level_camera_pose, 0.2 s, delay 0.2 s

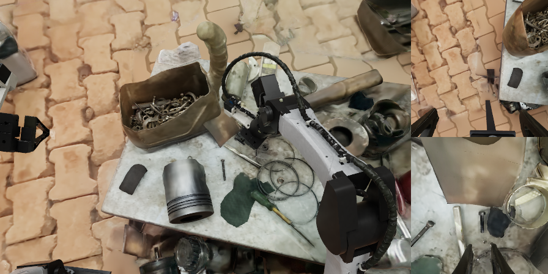R 121 711 363, -24 95 22, 65 -1 76, 23. L -366 472 256, 5 88 47, 99 2 -13, 93. Camera 776, 0 89 45, 100 0 0
R530678341476595522565499576023 L408618314505588547599502487093

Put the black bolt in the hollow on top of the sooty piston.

R530680341475595520566501575024
